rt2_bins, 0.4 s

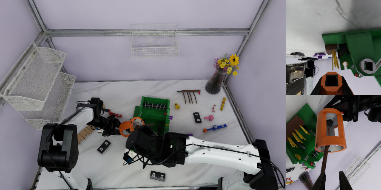R 209 49 254, 77 23 -59, 34 63 69, 20. L 289 153 102, -5 -76 -65, 98 -16 12, 26. Camera -116 60 878, 64 -2 -77, -2 -100 0

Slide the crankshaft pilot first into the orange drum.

0 128 128 128 127 128 127 199 128 128 128 128 128 128 255
